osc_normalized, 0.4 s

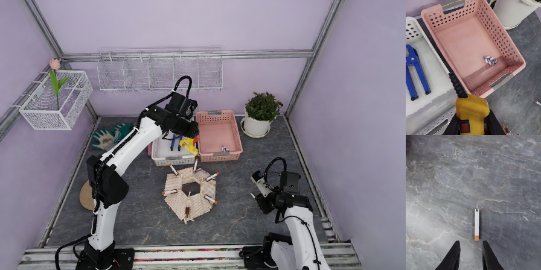R 201 -288 65, 46 26 -85, 52 -86 1, 28. L 434 -24 217, 42 -43 -80, -48 -85 21, 29. Camera -136 -53 874, 64 -1 -77, -2 -100 0

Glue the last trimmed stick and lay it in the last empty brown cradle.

[0.024, -0.047, -0.057, 0.015, -0.025, -0.035, 0.40, 0.000, 0.000, 0.000, 0.000, 0.000, 0.000, 1.00]
